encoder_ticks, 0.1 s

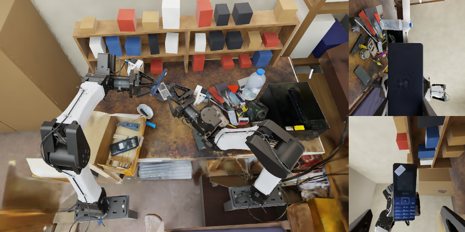R joints 42 100 41 70 4 93, 367 4 255, 78 60 18, 10 16 -98, 95. L joints -11 109 91 -34 74 -35, 392 70 273, -2 -98 -21, -8 -21 97, 44. Camera -86 19 914, 47 -3 -88, -7 -100 -1
2527,3191,2514,2841,2093,3102,95,1926,3287,3085,1656,2893,1649,44

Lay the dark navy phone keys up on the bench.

2527,3191,2514,2841,2093,3102,95,1926,3282,3070,1686,2914,1641,37
